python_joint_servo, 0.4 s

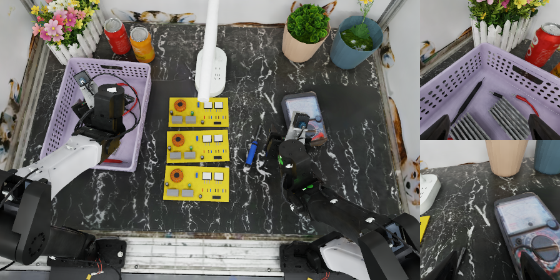R joints 26 76 18 30 25 20, 335 -219 89, 90 -2 -44, -6 -99 -9, 69. L joints -15 91 44 10 -41 -29, 409 308 127, 75 48 -46, 55 -83 4, 81. Camera -2 -3 895, 35 -1 -94, 2 -100 2
right.servo_j([0.449, 1.333, 0.315, 0.525, 0.442, 0.344])
right.gripper.move(0.069)
left.servo_j([-0.263, 1.583, 0.767, 0.169, -0.710, -0.506])
left.gripper.move(0.081)

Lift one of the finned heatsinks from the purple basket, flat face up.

right.servo_j([0.681, 1.379, 0.500, 0.078, 0.709, 0.671])
right.gripper.move(0.055)
left.servo_j([-0.285, 1.807, 1.166, -0.552, -0.820, -1.055])
left.gripper.move(0.072)
